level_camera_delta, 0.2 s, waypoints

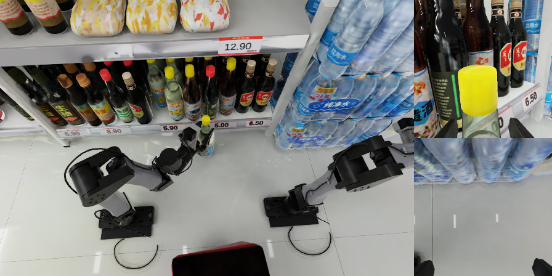R 593 699 311, -4 89 46, 100 2 5, 92. L -5 711 422, 59 -13 80, 81 4 -59, 49. Camera 787, 0 88 47, 100 0 0

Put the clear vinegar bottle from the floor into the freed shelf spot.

R500500500 L504490506502502494501
